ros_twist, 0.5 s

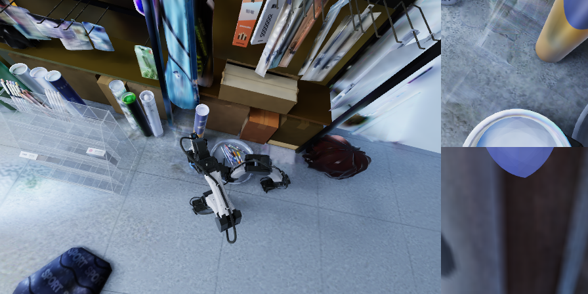R 257 253 90, 72 69 -7, 70 -72 2, 64. L 256 258 250, 61 6 -79, 9 -100 0, 66. Camera -112 366 1193, 35 -24 -91, -29 -95 14

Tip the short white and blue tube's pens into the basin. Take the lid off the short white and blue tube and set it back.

right_twist: {linear: {x: -0.003, y: 0.000, z: -0.002}, angular: {x: -0.03, y: -0.01, z: 0.01}}
right_gripper: {position: 0.045}
left_twist: {linear: {x: -0.001, y: 0.001, z: 0.001}, angular: {x: 0.01, y: -0.07, z: 0.00}}
left_gripper: {position: 0.061}
